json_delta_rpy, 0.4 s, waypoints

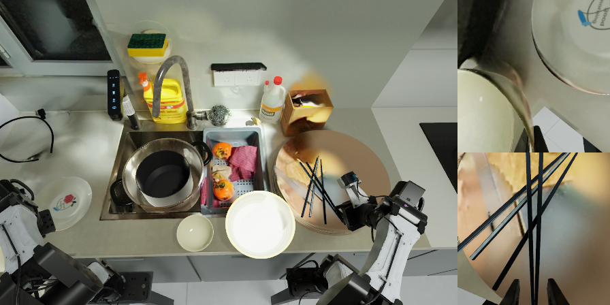R 189 -371 317, 51 20 -84, 37 -93 0, 28. L 125 528 302, -2 41 -91, 52 -77 -36, 6. Camera -89 -13 1059, 54 -2 -84, -2 -100 1

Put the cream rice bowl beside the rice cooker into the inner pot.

{"left": {"position": {"x": 1.9, "y": 4.1, "z": 7.7}, "rotation": {"roll": 1.6, "pitch": -0.4, "yaw": 1.0}, "grip": 0.00}}
